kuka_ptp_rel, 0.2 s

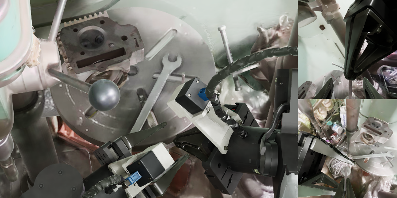R joints -6 66 47 -40 -50 -51, 272 -137 635, 41 72 -55, 87 -50 -1, 4. L joints -52 102 31 71 1 25, 279 -119 615, 61 -79 -1, -72 -55 -43, 50. Camera -115 -89 1386, 52 0 -86, -2 -100 -1

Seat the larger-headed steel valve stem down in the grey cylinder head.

R: GRIP(0.0)
L: PTP_REL {A1 -0.02, A2 0.00, A3 0.04, A4 0.07, A5 -0.10, A6 -0.07}
L: GRIP(45.7)
